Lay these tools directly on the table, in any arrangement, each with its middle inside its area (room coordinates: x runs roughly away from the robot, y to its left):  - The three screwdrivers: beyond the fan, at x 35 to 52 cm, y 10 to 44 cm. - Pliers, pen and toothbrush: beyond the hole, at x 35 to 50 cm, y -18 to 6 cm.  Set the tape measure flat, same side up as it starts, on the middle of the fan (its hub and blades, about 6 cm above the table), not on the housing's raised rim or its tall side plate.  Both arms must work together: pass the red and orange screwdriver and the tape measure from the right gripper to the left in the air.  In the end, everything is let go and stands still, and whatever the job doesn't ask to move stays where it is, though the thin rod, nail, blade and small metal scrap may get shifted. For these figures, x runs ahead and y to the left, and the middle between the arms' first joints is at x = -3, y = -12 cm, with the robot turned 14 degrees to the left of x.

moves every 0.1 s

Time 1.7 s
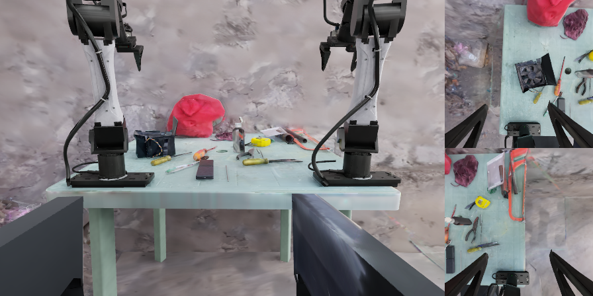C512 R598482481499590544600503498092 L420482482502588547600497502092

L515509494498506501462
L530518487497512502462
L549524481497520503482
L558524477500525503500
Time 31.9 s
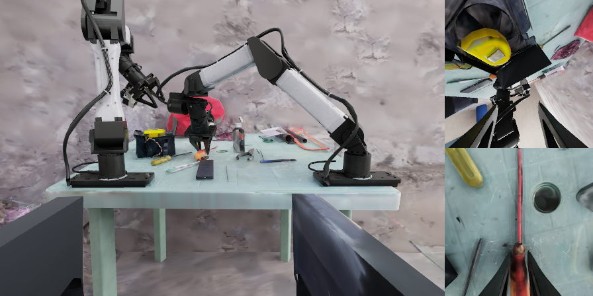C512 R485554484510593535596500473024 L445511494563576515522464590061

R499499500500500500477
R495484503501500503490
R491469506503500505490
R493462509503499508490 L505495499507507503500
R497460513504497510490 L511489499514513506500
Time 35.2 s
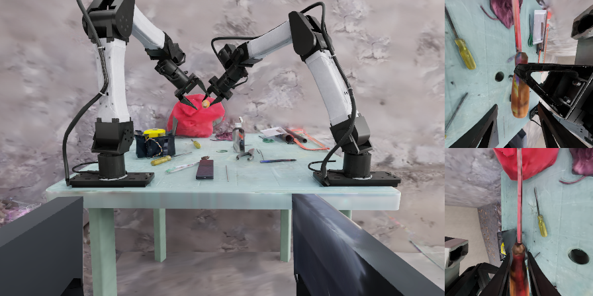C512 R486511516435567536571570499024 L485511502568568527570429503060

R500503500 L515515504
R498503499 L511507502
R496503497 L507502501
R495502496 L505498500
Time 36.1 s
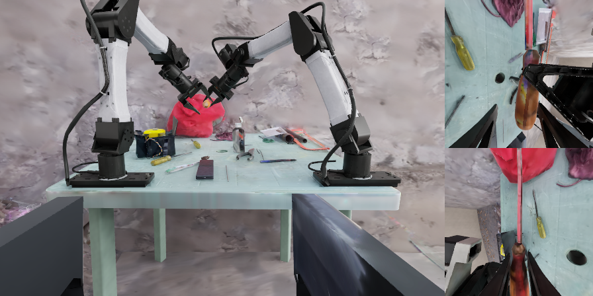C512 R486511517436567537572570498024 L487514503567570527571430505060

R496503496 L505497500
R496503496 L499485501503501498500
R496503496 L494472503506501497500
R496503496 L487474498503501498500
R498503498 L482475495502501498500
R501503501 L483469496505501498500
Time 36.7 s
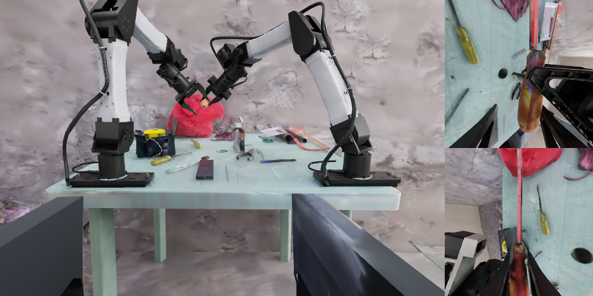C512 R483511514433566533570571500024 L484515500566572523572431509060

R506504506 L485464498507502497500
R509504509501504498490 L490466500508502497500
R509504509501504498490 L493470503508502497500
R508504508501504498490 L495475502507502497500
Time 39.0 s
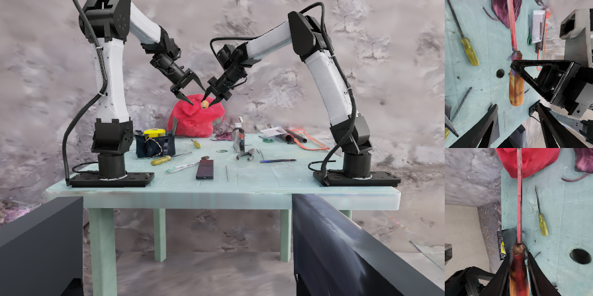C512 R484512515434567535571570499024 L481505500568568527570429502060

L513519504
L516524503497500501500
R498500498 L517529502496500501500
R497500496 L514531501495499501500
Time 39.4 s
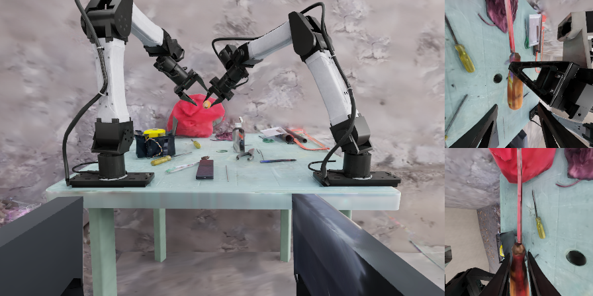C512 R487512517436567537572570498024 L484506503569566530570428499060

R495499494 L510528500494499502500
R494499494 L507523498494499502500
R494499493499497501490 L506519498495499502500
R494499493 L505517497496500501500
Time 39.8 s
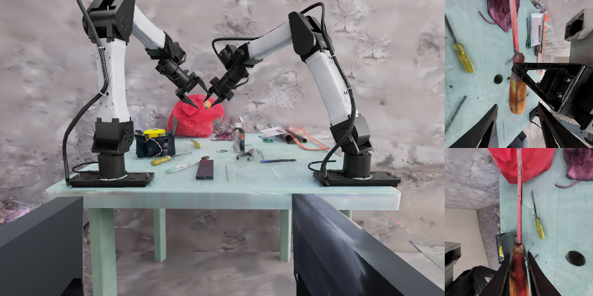C512 R487512518436567538572569498024 L485509503568567529570428500060

R494499494 L505517497496500501500
R494499494 L505518497496500501500
R495499495 L505515498496500501500
R496499496 L504513498497500501500
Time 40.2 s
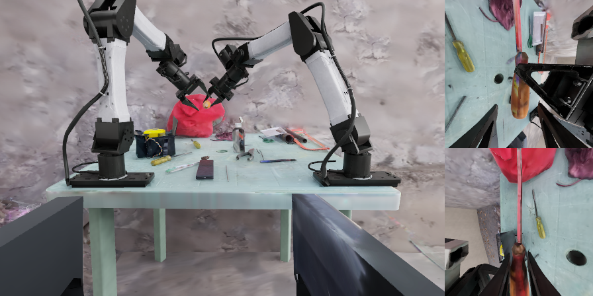C512 R486512517436567537572570498024 L485511503568568528570429502060

R496499496 L504509498
R497499497 L502505499
R497499497 L502503499
R497499497 L502502499
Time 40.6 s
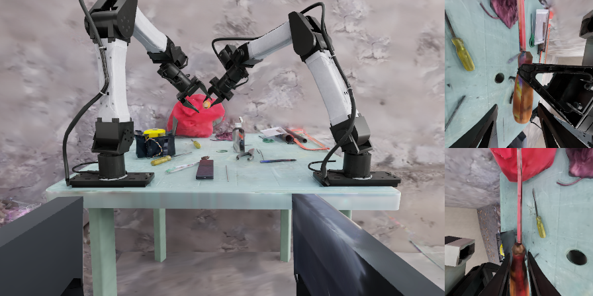C512 R486512517435567536571570498024 L486513503568568528570429503060

R497499498 L501502499
R497499498
R498499498
R498499499
R498499499 L496487502502500499500
R498499499 L490474503505499498500
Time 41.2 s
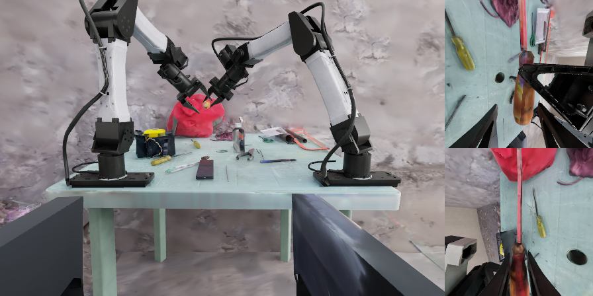C512 R486512516435567536571570499024 L486514502567569527571429504060

R498499499 L484476499502499499500
L479476496502500499500
R503499504 L479470497504501498500
R507499508501503500490 L482464499507501498500
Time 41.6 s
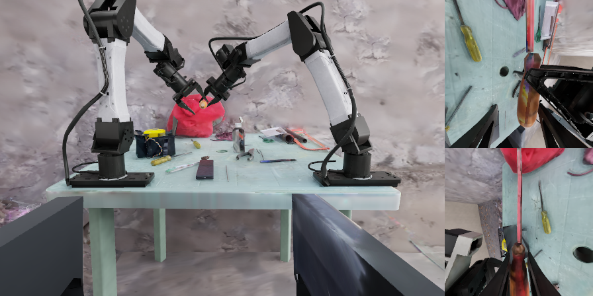C512 R482512513433567532570571501024 L482514499566572522572431509060

R511500512501505499490 L488465501508501498500
R512500513501505499490 L491470502508501498500
R511500511501505499490 L491476503507500498500
R509500510501505499490 L491478503506500498500
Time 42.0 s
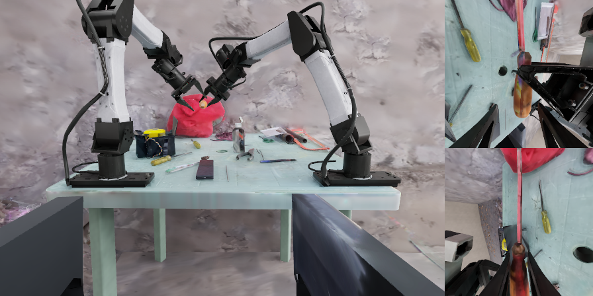C512 R483512513433567532571571501024 L481511499567571523571430506060

R508500508501504499490 L491478503506499498500
R506500506501503499490 L491478503506499498500
R503500503 L494481502505500499500
L497488501503500499500
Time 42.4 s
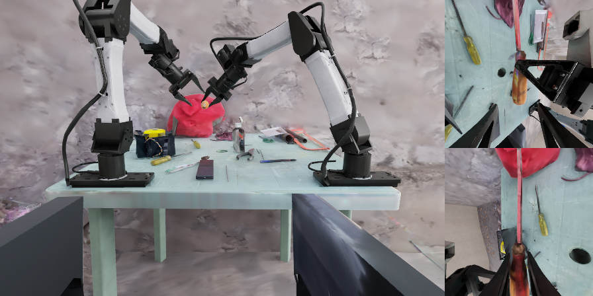C512 R484512515434567535571570500024 L480506500568569526570429503060

L499497500
hold
L499502500
L499502500
L499502499
L500502499
L500502499
L500502499
L500502499
L500502499
L500502499
L500502499
L500502499
L500502499
L500502499
L500502499
hold
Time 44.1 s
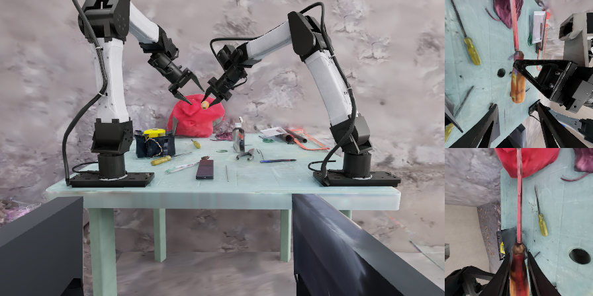C512 R484512515435567535571570500024 L479505500568568527570429503060

hold
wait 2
L505513499498500501500
L510526497496501502500
L516526501496501502500
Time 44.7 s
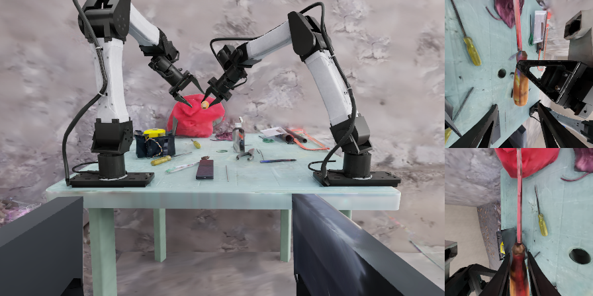C512 R484512515435567535571570500024 L480508500568568527570429503060

L522521507498501501500
L520519510499499501500
L515520508498498502500
R498499498 L510517504497498502500
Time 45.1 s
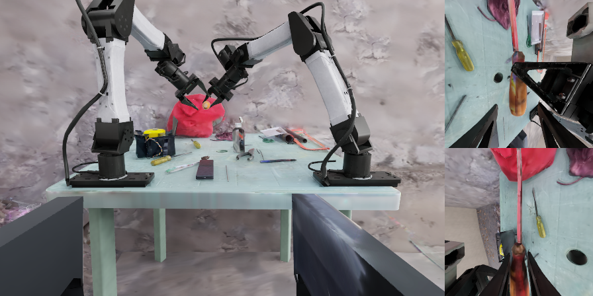C512 R486512516436567537572569498024 L485510502569567529569428501060

R497498497 L506515502496499502500
R496498497 L505513502496499502500
R496498497 L505513502497500502500
R496498497 L505513502497500502500
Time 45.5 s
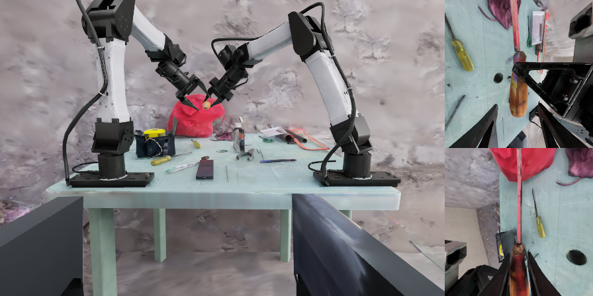C512 R486512517436567537572569498024 L485511502569567529569428502060

R496499497 L505513502497500502500
R496498497 L504510501497500502500
R496498497 L503505501
R497498497 L501500501
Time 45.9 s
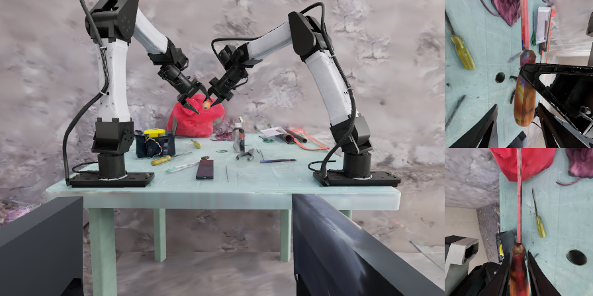C512 R486512517436567537572569498024 L486514502567569527571429504060

R497498497 L501498501
R497498498 L501497501
R497499498 L501497501
R497498498 L496485502503500499500
R497498498 L491472504506499498500
R498499499 L484473501504499498500
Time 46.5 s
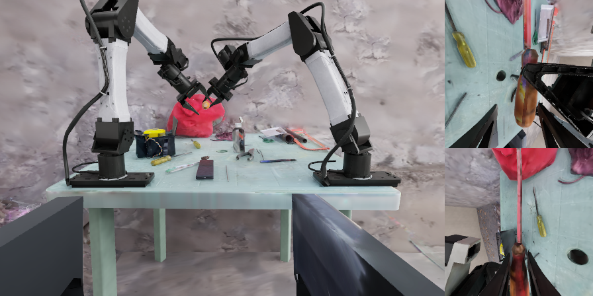C512 R486512516435567536572570499024 L486515502567570525571430506060

L480475497503500498500
R501499502 L479472496505501498500
R505499505 L483469495506502497500
R508499509501503500490 L489471497507502497500
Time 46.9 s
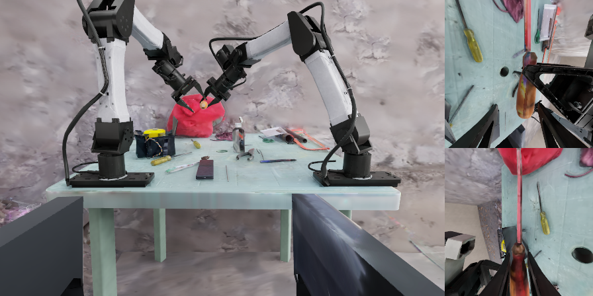C512 R483512513433567533571571500024 L481512499566572523572431509060

R508499509501503499490 L493476500507502497500
R506499507 L494480501506501498500
R505499506 L494483501505501498500
R505499506 L494483501505500498500
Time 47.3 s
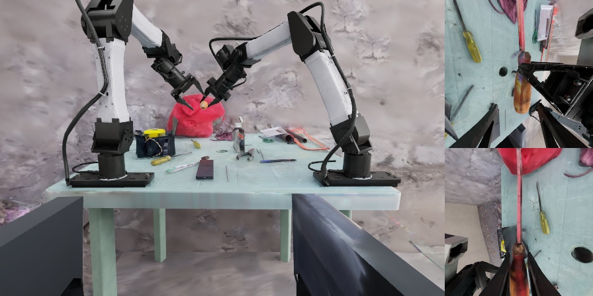C512 R483512513434567533571570500024 L481510499567571524572430506060

R504499505 L494484501505500498500
R503499504 L495485501505500498500
R501499502 L497490500503501499500
L499496500
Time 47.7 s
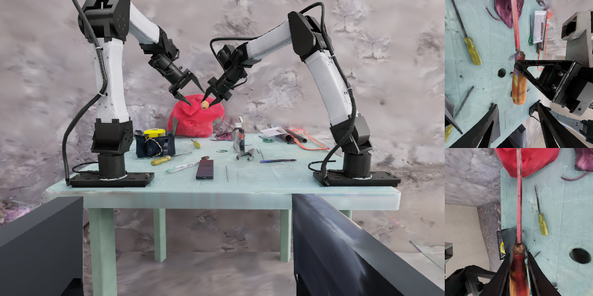C512 R484512515434567534571570499024 L479506499568569527570429503060

hold
hold
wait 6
L504510493503495500492
L508519486507491501492
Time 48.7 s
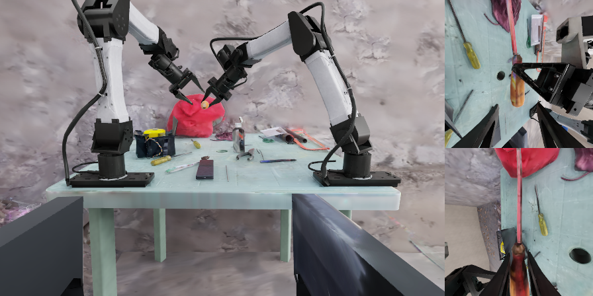C512 R484512515434567535571570499024 L480506500568566532570428499055

L513522487506489501495
L518519493504489501500
L514521504500490502500
L509527504496491503500
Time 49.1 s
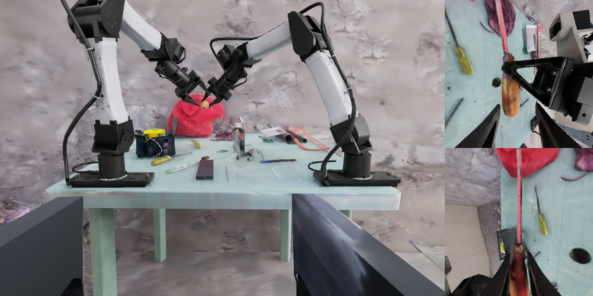C512 R485512515435567535572570499024 L486507500567561543569427497052

L504524502496494503500
L501524500495495503500
R497500497 L500522497495496503500
R498500497 L501521496495497502500
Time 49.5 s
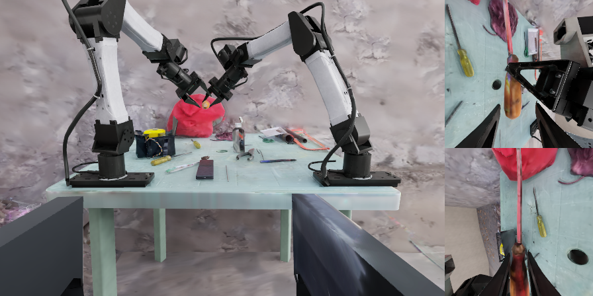C512 R485512516435567536572570499024 L486508502565561545569428500052

R499500498 L501520495495498502500
L502520495495499502500
L501516496496499502500
L501510498
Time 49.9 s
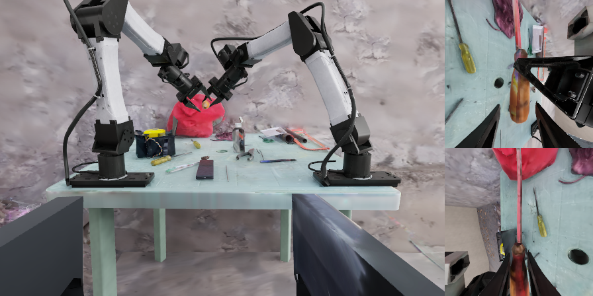C512 R485512516435567536572570499024 L486512501564564543570429503052

L500504499
hold
hold
hold
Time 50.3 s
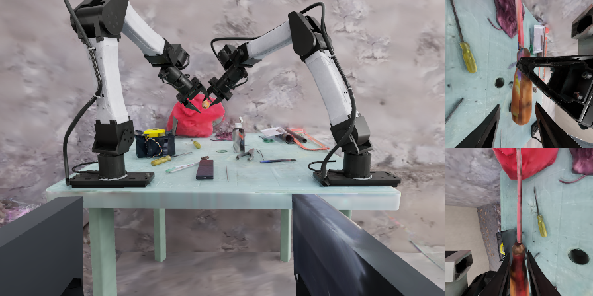C512 R485512516435567536571570499024 L486513501563565543570429504052

L500500500500501500460
L500500500501501500460
L499501500500500501469
L498502500500500501473
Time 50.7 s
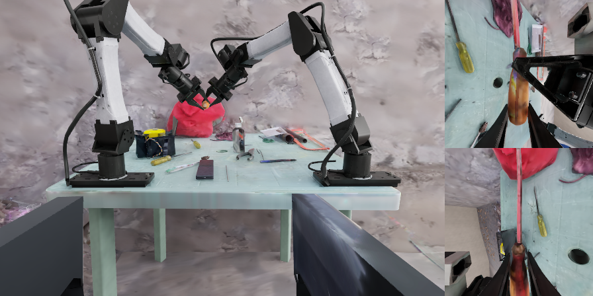C512 R485512516435567535571570499024 L487513500564563543569428503027

L498502500500500501473
L498502500500500501473
L498502500
L498502500
L499501500
L499502500
L499502500
L499501500
L499501500
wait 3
R500500500500500500538
R500500500500500500538
R500500500500500500527
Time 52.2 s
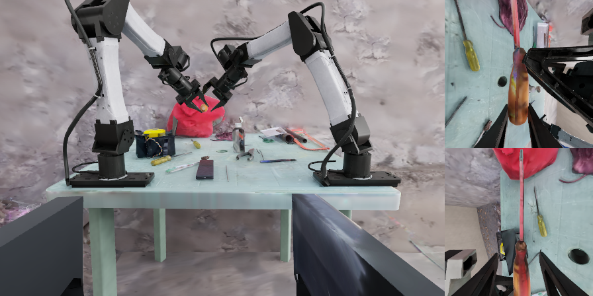C512 R485512516435567535571570499060 L485515500561567542572431505027

L504491502502500497490
L504490501502501497490
L504490501502500497490
R507500495498500499500 L504491501502500497490
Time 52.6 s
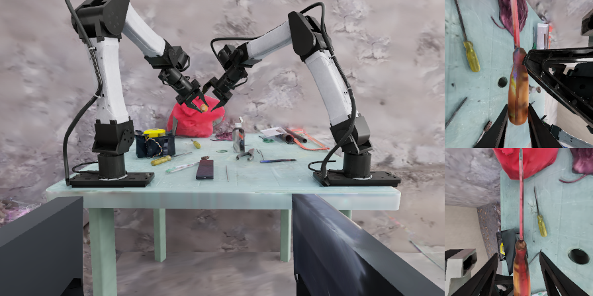C512 R485512516435567535571570499060 L485515500561566543572431504027

R515501489497500498500 L503492500501501497490
R524491482497500498500 L502493499
R530483478498500498500 L502494499
R531486475498501494500 L486487509502498503490
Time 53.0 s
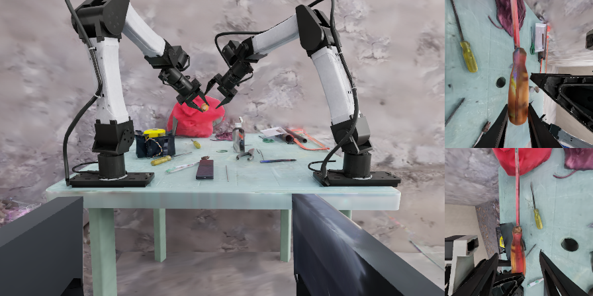C512 R491508510436569533573569498060 L486515500562566542571430504027

R529497471497502490500 L469481520503495507490
R534514458494505480500 L448479532505494515490
R543525449491508471500 L434481541507493521490
R547529441490510465500 L427493544505493527490
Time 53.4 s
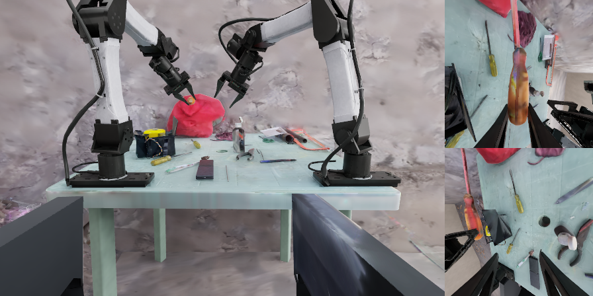C512 R503510494453584527586551490060 L470509506550574545579440511027

R549527442491512464500 L425502545503493530490
R550538449492515466500 L428504544502494530490
R548548455493516469500 L431503542501495529490
R545563463494516472500 L433506541500495528490
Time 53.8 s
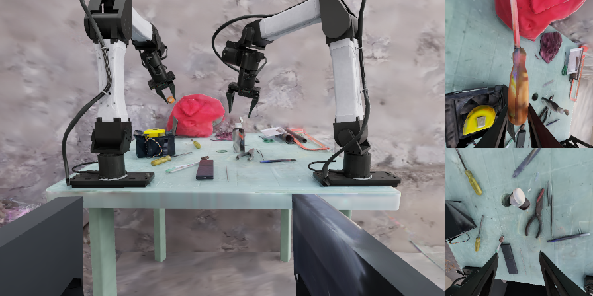C512 R517521475487597519596517479060 L449509518526585547590462519027

R543571467495516475500 L433510541499494529490
R530562482499513483500 L438527543498494528490
R518550494502510490500 L442541546497494527490
R510531500502507493500 L461564539495495522490
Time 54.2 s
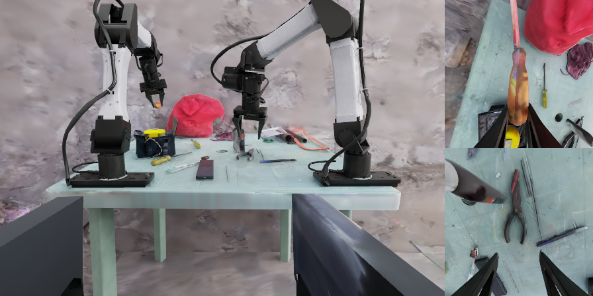C512 R524538470500598518595506469060 L434517532504589546595483525027

R511521497500504492500 L478579531493497517490
R510516497499503492500 L489582522493498513490
R509515496499502493500 L494586514492498510490
R509515496499502493500 L497575506493499508490
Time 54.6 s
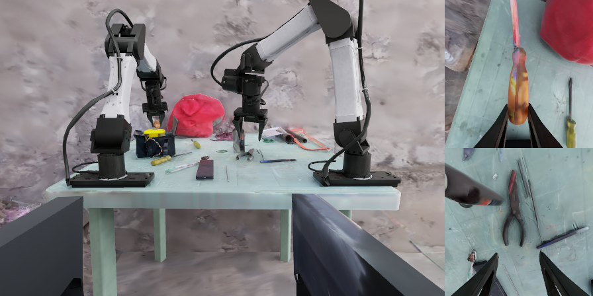C512 R524539470501598519594506468060 L430536542495589545596492527027

R508515496499502493500 L497562499493499507490
R507512497499502495500 L496545495495499505490
R505507499499501497500 L495535494496499505490
R503502500 L496527492495499504490
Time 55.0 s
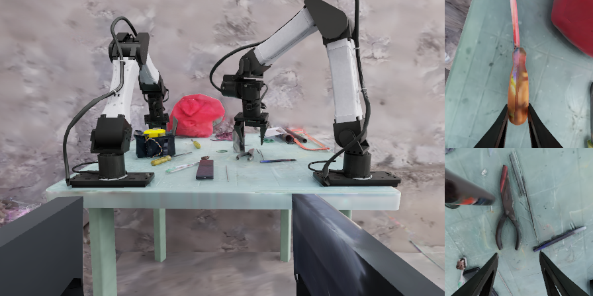C512 R526542469506598518594500466060 L430549543493589544596494527027

L496523492495499504490
L496520492495499504490
L496519493495499504490
L496519492495499504490
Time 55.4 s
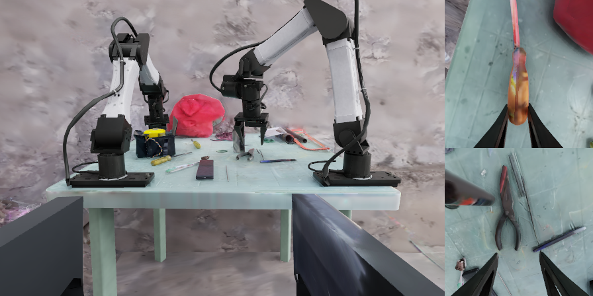C512 R526542469507598518594500466060 L430550543493590544596494528027

L496519493495499504490
L497516493496499503490
L498510495497500502490
L499504498
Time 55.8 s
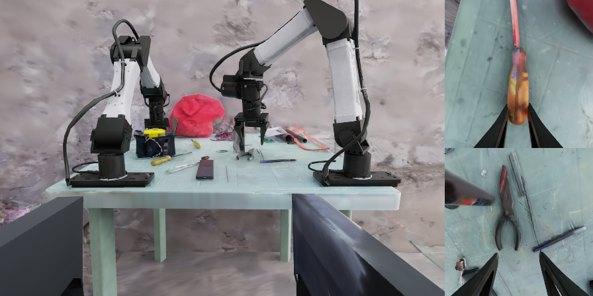C512 R526542469507598518594500466060 L430554542490591541596498528027

L499504498
L499503498
L499503498
L499503498
L499503498
L499503498
L499503498
L499503498
L499503498
L499503498
L499503498
L499503498
L499503498
L499503498
L500503498
L500503498
R501508502500500500483 L500503499500500500526
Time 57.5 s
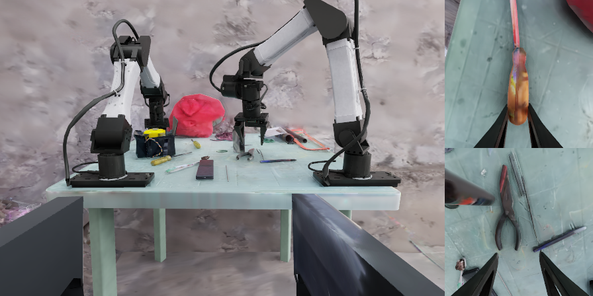C512 R526542469506598518594500466060 L430554542490591541596498528027

R502515505500500500483 L500503499500500500526
R504524504500500499492 L500502499500500500522
R508529502 L501497502
R509526501 L501480507503500499500
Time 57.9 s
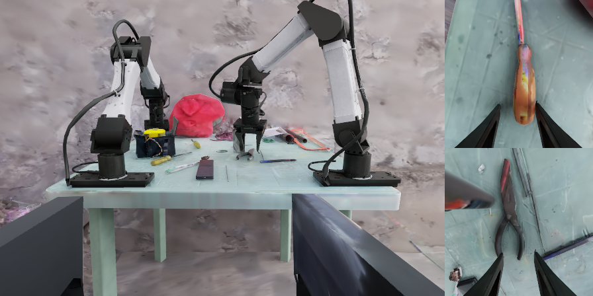C512 R526549471505598519594501467044 L429555541489591540596499528052

R509520501 L502462512506500499500
R506516500 L502447513506500499500
R505515498499499499500 L502434515507500499500
R505512498 L502423518510500499500
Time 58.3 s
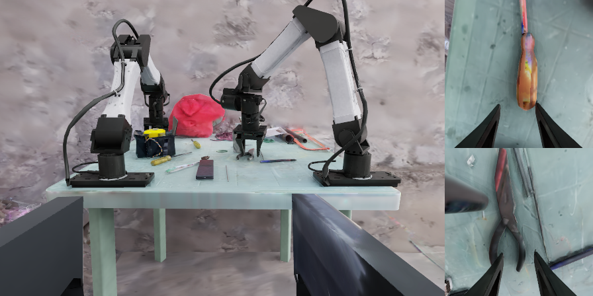C512 R526553471506598519594501467044 L429553537489594531596502528052

R505508497 L502418517511500499500
R504505498 L502429517512500499500
R504504498 L502437521515500498500
R504504498 L502445520515500498500
